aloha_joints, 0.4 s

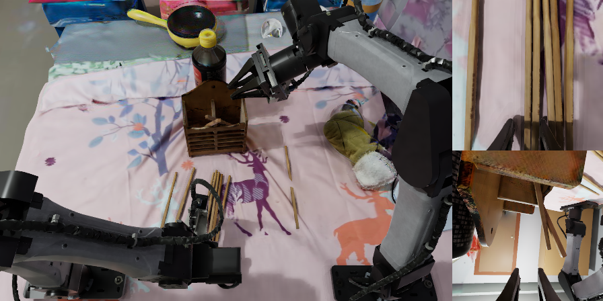R joints 22 112 96 -54 -61 103, 335 -10 216, -19 87 -45, -95 -28 -15, 21. L joints -89 92 41 -37 -25 -78, 75 70 15, 41 -4 -91, -17 -99 -4, 29. Camera -89 -3 733, 48 1 -87, 1 -100 -1
[-1.553, 1.603, 0.720, -0.640, -0.429, -1.361, 0.31, 0.392, 1.961, 1.675, -0.934, -1.072, 1.797, 0.22]

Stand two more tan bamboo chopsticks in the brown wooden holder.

[-1.552, 1.619, 0.715, -0.643, -0.420, -1.359, 0.16, 0.392, 1.961, 1.675, -0.934, -1.073, 1.799, 0.24]
